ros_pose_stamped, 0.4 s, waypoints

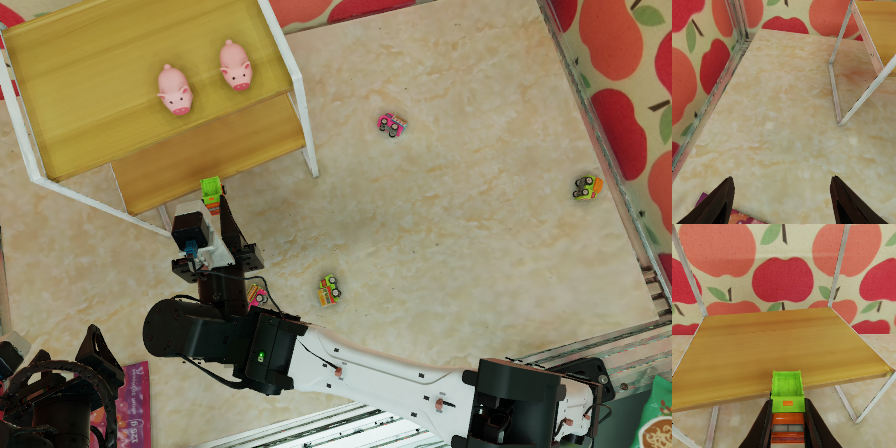R 401 119 210, 98 -7 -21, -7 -100 0, 24. L 278 352 182, 81 15 -57, 18 -98 0, 70. Camera 235 -2 769, 18 -5 -98, -27 -96 0
right_pose: {position: {x: 0.4014, y: 0.1195, z: 0.2098}, orientation: {x: 0.777, y: -0.027, z: 0.628, w: 0.025}}
right_gripper: {position: 0.0238}
left_pose: {position: {x: 0.2783, y: 0.3517, z: 0.1824}, orientation: {x: -0.882, y: -0.079, z: -0.462, w: 0.041}}
left_gripper: {position: 0.0698}

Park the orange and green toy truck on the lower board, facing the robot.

right_pose: {position: {x: 0.4437, y: 0.1194, z: 0.2069}, orientation: {x: 0.777, y: -0.027, z: 0.628, w: 0.022}}
right_gripper: {position: 0.0184}
left_pose: {position: {x: 0.2783, y: 0.3517, z: 0.1826}, orientation: {x: -0.883, y: -0.077, z: -0.461, w: 0.039}}
left_gripper: {position: 0.0705}
